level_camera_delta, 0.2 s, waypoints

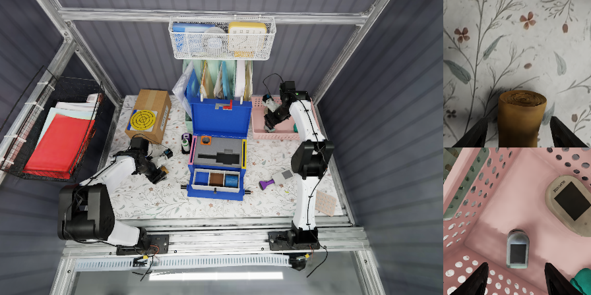R 264 763 547, -13 96 26, 84 -3 54, 61. L -279 830 293, 18 97 15, 68 -2 -73, 70. Camera 850, 1 89 46, 100 -1 0

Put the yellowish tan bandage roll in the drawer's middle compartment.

R505521497492503499501 L500500500500500500494
